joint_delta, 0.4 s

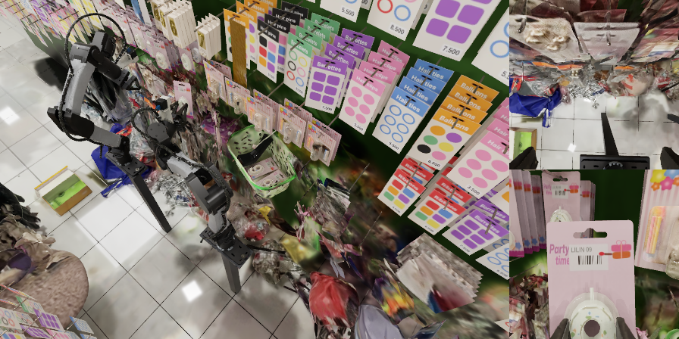R joints 81 87 58 46 62 -20, 206 58 1165, 94 31 13, 30 -95 8, 35. L joints 22 64 91 -91 9 19, 195 362 1111, 47 2 -88, 2 -100 -1, 93. Camera -260 -670 2002, 42 34 -84, 63 -78 0

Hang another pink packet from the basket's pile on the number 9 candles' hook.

R485663673691492351492
